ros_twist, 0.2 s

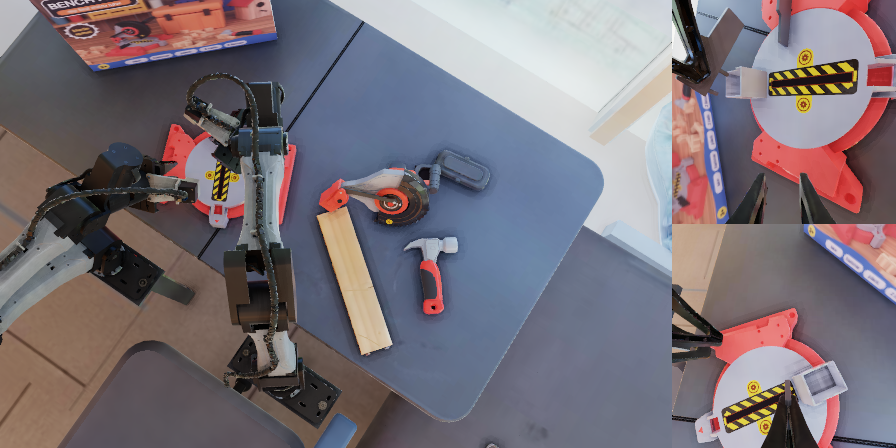R 296 131 133, -11 65 -75, 99 10 -6, 3. L 203 180 103, 65 -11 -75, -72 -41 -56, 27. Camera 75 -276 1355, 17 11 -98, 55 -83 0

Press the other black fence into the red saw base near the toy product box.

right_twist: {linear: {x: -0.065, y: 0.117, z: -0.036}, angular: {x: -0.41, y: -0.20, z: 0.50}}
right_gripper: {position: 0.000}
left_twist: {linear: {x: -0.001, y: 0.009, z: -0.031}, angular: {x: 0.03, y: -0.01, z: -0.02}}
left_gripper: {position: 0.026}
